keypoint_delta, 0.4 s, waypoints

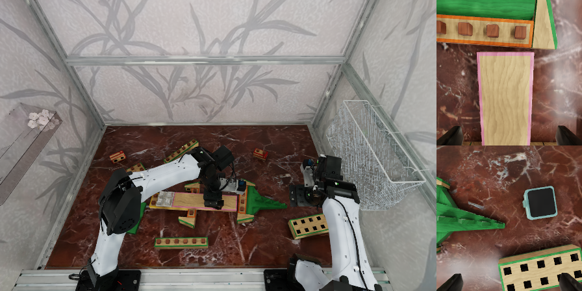R 288 705 361, 0 91 42, 100 0 0, 82. L 1 776 395, 25 97 -2, -7 0 -100, 81. Camera 876, 0 77 64, 100 1 0

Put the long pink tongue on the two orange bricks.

R500500500500500500500500500 L511551504503500495506499504
